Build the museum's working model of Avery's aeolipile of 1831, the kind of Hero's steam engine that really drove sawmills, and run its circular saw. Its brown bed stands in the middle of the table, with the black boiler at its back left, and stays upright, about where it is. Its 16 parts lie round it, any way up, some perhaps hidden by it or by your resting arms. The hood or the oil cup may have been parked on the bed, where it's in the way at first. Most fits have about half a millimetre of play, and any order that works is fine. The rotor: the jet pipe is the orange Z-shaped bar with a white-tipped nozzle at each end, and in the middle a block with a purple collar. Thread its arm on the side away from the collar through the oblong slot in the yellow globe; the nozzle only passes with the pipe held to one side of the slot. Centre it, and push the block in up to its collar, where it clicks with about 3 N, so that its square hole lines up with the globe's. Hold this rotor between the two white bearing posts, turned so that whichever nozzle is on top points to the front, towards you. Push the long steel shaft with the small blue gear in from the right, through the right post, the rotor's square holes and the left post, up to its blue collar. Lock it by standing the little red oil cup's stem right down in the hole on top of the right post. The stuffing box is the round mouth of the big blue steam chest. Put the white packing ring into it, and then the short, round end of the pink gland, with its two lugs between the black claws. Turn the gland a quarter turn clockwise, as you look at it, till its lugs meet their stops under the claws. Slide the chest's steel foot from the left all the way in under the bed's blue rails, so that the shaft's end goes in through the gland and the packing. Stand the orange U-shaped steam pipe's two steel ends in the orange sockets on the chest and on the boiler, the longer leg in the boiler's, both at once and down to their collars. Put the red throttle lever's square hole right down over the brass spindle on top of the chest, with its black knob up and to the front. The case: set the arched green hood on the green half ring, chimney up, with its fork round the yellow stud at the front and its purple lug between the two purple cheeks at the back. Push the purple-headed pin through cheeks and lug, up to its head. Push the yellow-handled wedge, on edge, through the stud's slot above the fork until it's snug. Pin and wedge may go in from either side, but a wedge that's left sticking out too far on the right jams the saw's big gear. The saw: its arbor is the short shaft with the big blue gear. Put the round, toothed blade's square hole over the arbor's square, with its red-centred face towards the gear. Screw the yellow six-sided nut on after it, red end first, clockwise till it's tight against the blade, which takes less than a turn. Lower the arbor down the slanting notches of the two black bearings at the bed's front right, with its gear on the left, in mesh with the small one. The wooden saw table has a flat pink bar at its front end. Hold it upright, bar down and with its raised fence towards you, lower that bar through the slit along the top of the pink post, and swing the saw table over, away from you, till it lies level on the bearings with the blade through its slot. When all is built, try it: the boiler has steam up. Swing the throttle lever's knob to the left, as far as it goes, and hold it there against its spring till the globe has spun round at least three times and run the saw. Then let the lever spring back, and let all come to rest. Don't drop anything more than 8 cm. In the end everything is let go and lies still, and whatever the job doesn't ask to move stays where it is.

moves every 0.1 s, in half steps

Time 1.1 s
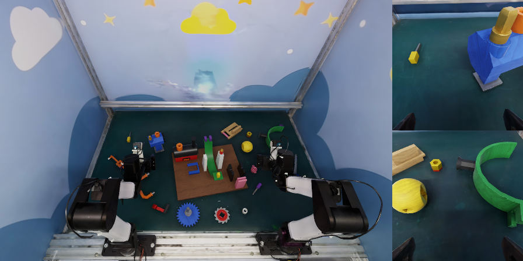C550 R591703381503556583600500497095 L434701379496545589600501504096

R500504492492500500500 L499508490492500500500
R500506480486500500500 L500516480480500500500
R499492470480500500500 L504498473475500500500
R496468467479500501500 L509476472473502498500
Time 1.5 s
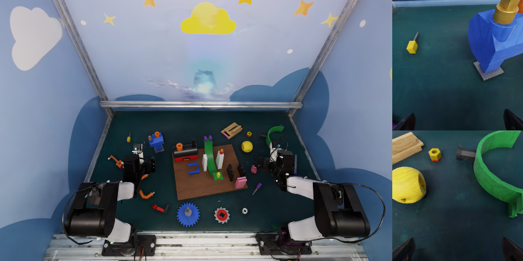C550 R591704378503562578600500497095 L434703376496553585600502504096

R492438455479498501500 L519448468472504497500
R491424439477498503500 L529442458466506494500
R484424409473498504500 L540444435459508493500
R478432387467496504500 L546452418453508493500
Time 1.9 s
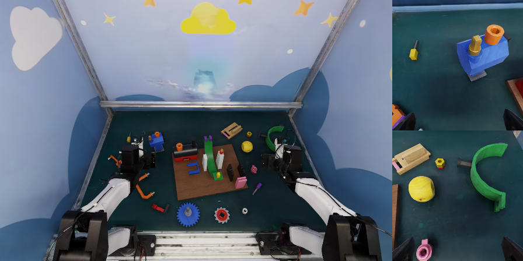C550 R590688371502564576600500497095 L439688372500560580600500500096

R468436371463496503500 L547454394449508494500
R464438364459496501500 L546452382446506497500
R457434365456496498500 L540444367448504501500
R460430368455496494500 L535436362449502505500
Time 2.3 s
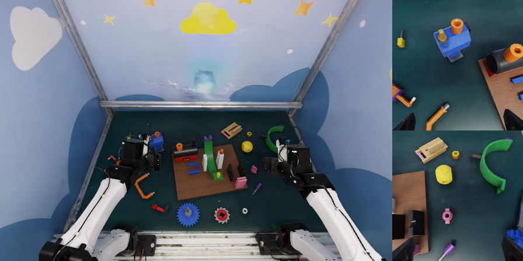C550 R581673355496572569600502504095 L449675359508573568600497492096

R457424377456494490500 L528426357452502511500
R460418385458494486500 L522418360453500515500
R454414413469492488500 L528410386469504511500
R451414439480490494500 L533410414480504508500
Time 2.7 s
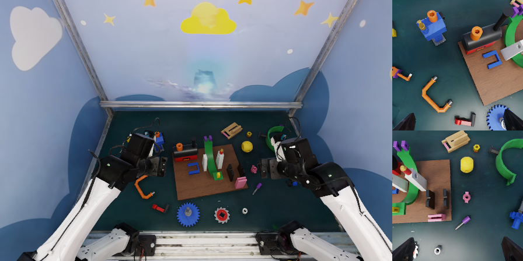C550 R569654342488579560599502516095 L459656343512581557598498483096

R469442457486496494500 L522438439486502506500
R485462465489498494500 L510458456490498504500
R504486473490504493500 L492484472491494506500
R513490479494506494500 L486498483493492507500
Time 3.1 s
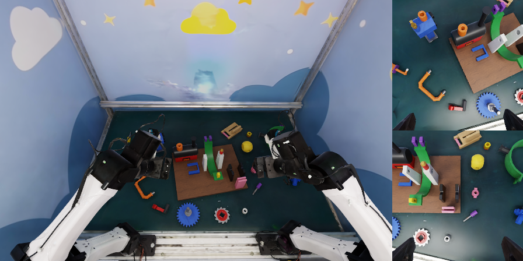C550 R563649339486582555598503520095 L463649337513583554598497480096

R516496487497506494500 L486500491497494506500
R511496492497504494500 L489496494499494504500
R510494493500504494500 L492494497
R509494494 L492494497
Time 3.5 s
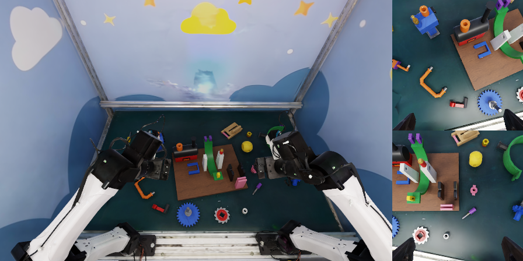C550 R564649338488583554598501519095 L463649336511584552598499481096

R509494497 L493494499
R507496499 L494496500
R504498499
hold
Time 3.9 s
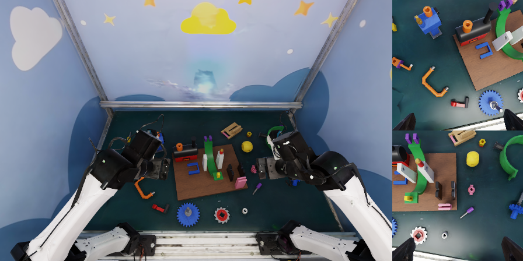C550 R565648338490583555598500518095 L462648336510584553598499483096

hold
hold
hold
R476494521510494510500 L523500511504514487500
R456488541518488521500 L544500522507526476500
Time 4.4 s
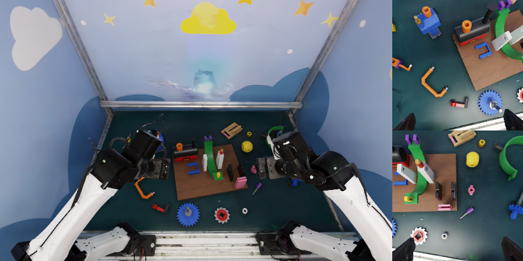C550 R564648338489582556598501518095 L463648336512584553598498481096

R430490566531478531500 L556508537517546463500
R413496580541468538500 L560514547526560458500
R407502586551460540485 L546518555543570458500
R403498590559456540485 L539510560558580459500
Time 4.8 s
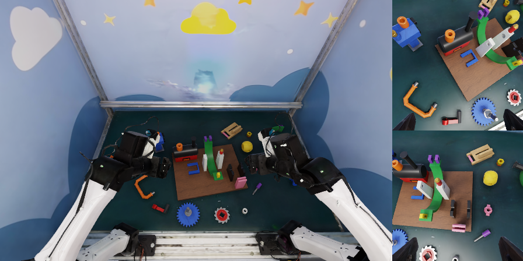C550 R555653347472571564595512529085 L464656343535576554592483465096

R410494580565454537478 L514510551574578469500
R419488572570454534486 L497506542584574479500
R436484558573456529484 L480516525575556491500
R446478548578458525491 L466528514562538500500
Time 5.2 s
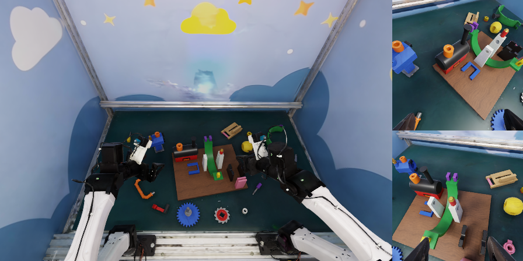C550 R547661356453551572587514547061 L457665349554557562581485444096

R453476538579462520494 L477516506551530503500
R459476532578464516500 L487506501542526503500
R463494531562472512500 L504488501535524502500
R466514534548480506500 L511484500527520502500
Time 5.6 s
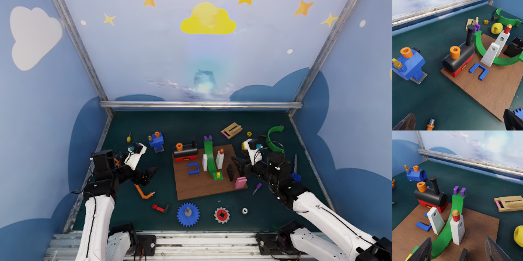C550 R542668361441531575580506560058 L453668350557549567578494438096

R463532531528484500500 L514486497520516500500
R464540527517486497500 L513490496514512500500
R472520522514490500500 L511494494511510497500
R474508514513490501500 L511496494510510499500
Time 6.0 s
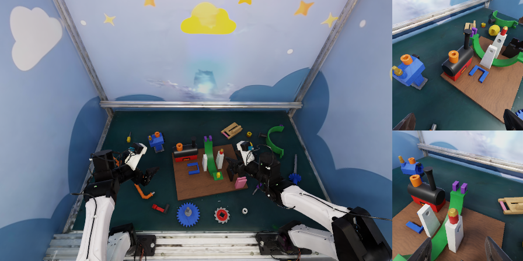C550 R539677366440531574578503562058 L454667350559546567576498435096

R482494504514492503500 L509498494507508499500
R486488500513492501500 L504496499504504499500
R492488497510492501500
R493494496508494500500
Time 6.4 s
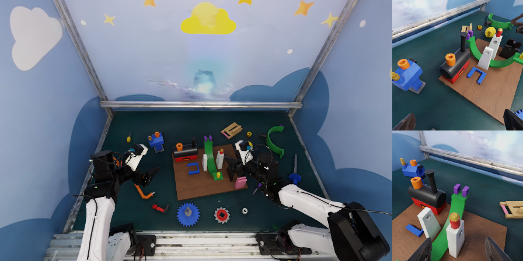C550 R537677367439529574577502563058 L454667350561543567574499433096

R493496496508494500500
R494496497508494500500
R496498496506494500500
R497504494
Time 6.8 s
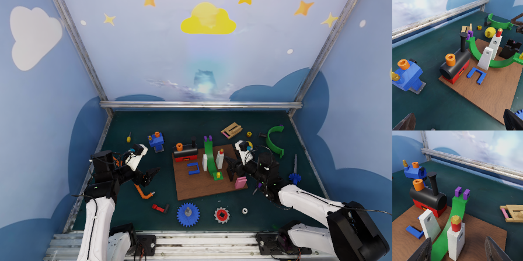C550 R537676367437526574576500565058 L454667350561543567574499433096

R499502496
hold
hold
hold
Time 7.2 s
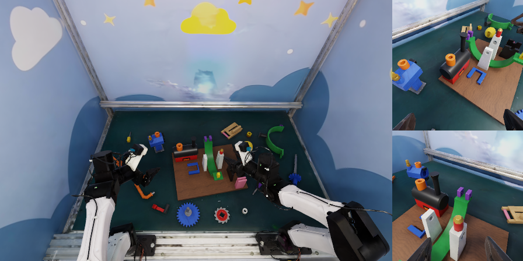C550 R536676366436526573575500566058 L454667350561543567574499433096

hold
R496498510503502503500
R491492517507502504500
R483506528506502503500
R477512531
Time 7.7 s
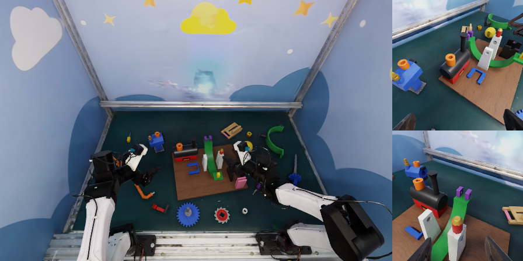C550 R535679368436526573575500566058 L454667350561543567574499433096

R474508528
R474496528506502503500
R479482530507502504500
R481478530507504504500
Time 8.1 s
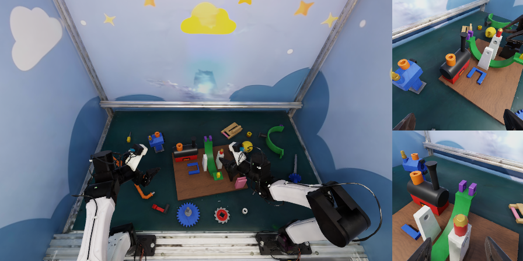C550 R532684371436528571574500567058 L454667350561543567574499433096

R483484525507504504500
R484490521504504504500
R486490520
R486486523503504503500
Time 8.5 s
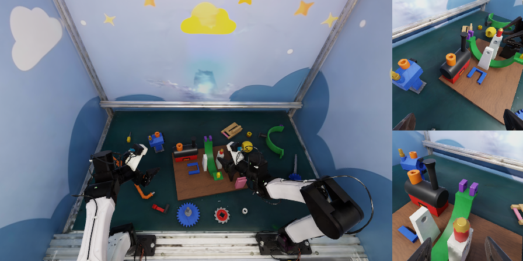C550 R530686372436528571574500567058 L454667350561543567574499433096

R484482524
R486482523
R491484517
R494484514
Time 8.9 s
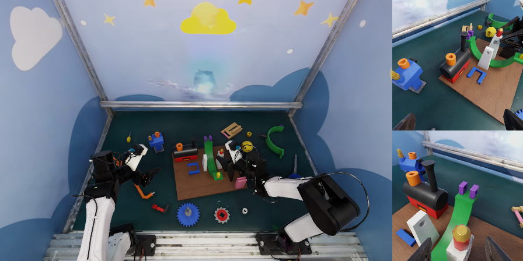C550 R529686373436528571574500567058 L454667350561543567574499433096

R494482511
R494482511
R494482511
R496484510
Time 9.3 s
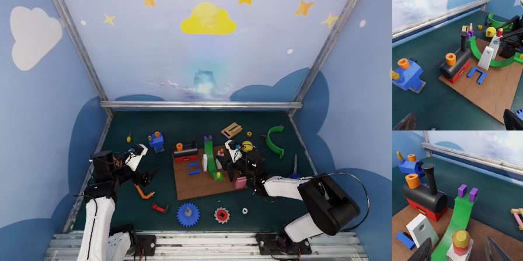C550 R529684374436527572575499566058 L454667350561543567574499433096

R499492507
hold
hold
hold
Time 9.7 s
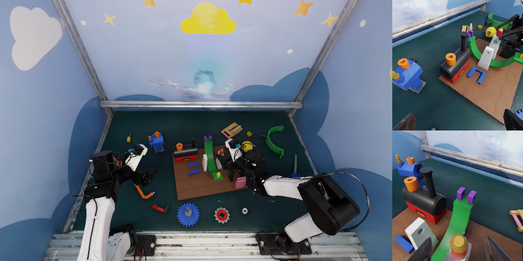C550 R529683375437526573575500566058 L454667350561543567574499433096

hold
hold
R499500499500498500460
R499500499500498500460
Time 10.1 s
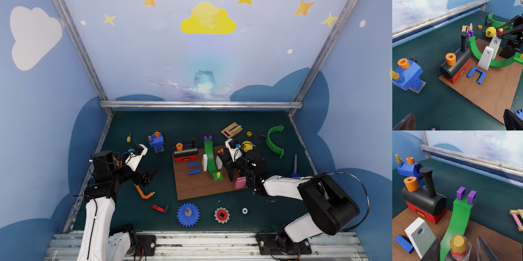C550 R529683375437526573576500566029 L454667350561543567574499433096

R500498500500498500468
R500498500500498500488
R499500499500498500491
R499500499500498500492
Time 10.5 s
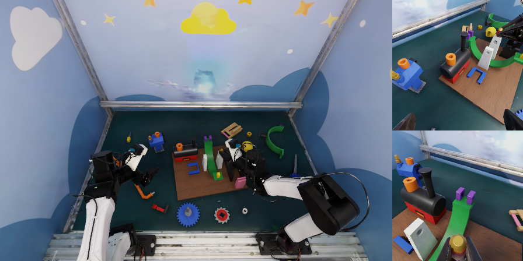C550 R529683375437526573576500565016 L454667350561543567574499433096

R499500499500498500492
hold
hold
hold
hold
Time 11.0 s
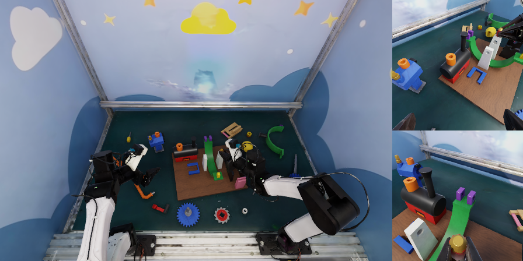C550 R529683375437526573576500565016 L454667350561543567574499433096

R501506496494500497490
R503510492489500494490
R511504489479502493490
R520498483470504493490
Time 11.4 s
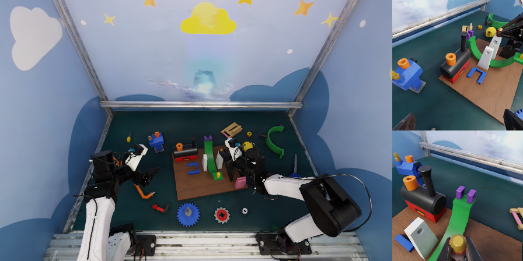C550 R529683375437530572576501565016 L454667350561543567574499433096

R541492471456512498490
R560492455443520502490
R588502438426532511490
R604510434418542516490
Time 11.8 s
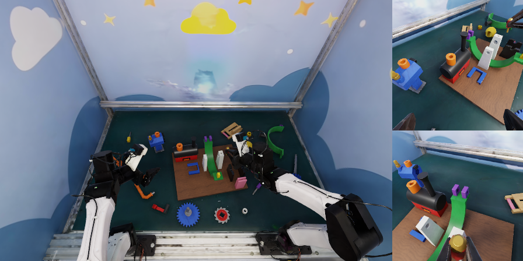C550 R536675371441541570580517557016 L454667350561543567574499433096

R606516437415552522490
R604522437415556525490
R597528444416560526490
R589530451419564529490
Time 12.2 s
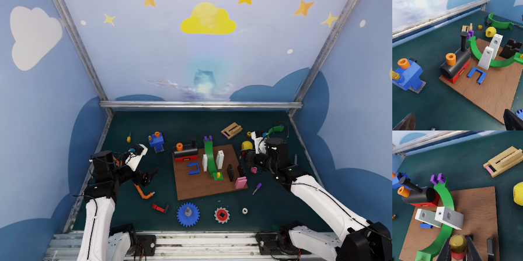C550 R552673366453557567587544523016 L454667350561543567574499433096

R582536464423566531490
R577538469426568531490
R572542479426570531490
R567548485428572529490
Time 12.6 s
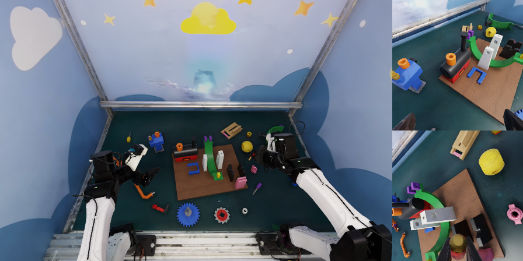C550 R563676366463571560578558478016 L454667350561543567574499433096

R567552488428574529490
R564552488429574528490
R564550493433576526490
R561548496435578525490
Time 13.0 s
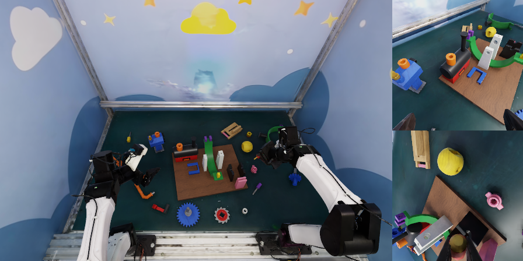C550 R573682368471584547554555436016 L454667350561543567574499433096

R562550503435580525490
R562552512435580522490
R563562524436582521490
R561572530435582519490
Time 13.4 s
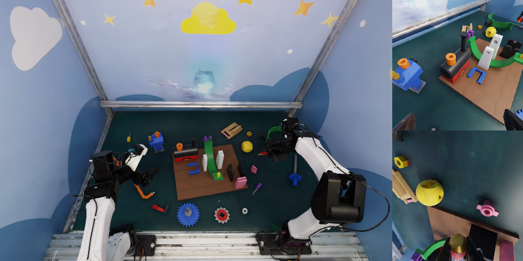C550 R582690376475591532517537409016 L454667350561543567574499433096

R562584537438580517490
R563594544439576515490
R556596537449566511490
R551598529455554508490
